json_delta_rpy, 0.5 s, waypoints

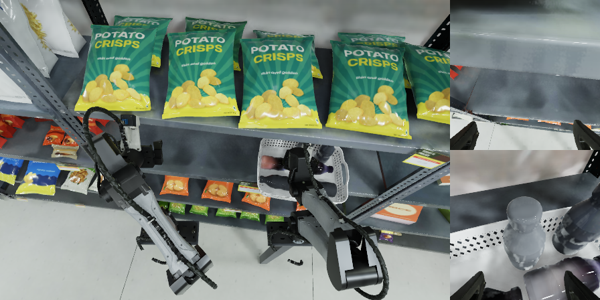R 276 -267 104, 78 -35 -51, -40 -92 1, 80. L 191 271 322, 84 -2 -55, -1 -100 2, 93. Camera -182 32 928, 50 0 -86, 1 -100 0

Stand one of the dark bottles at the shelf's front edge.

{"right": {"position": {"x": 53.3, "y": -20.6, "z": -24.6}, "rotation": {"roll": -0.3, "pitch": -0.7, "yaw": -0.3}, "grip": 0.86}, "left": {"position": {"x": 0.0, "y": 0.0, "z": 0.1}}}
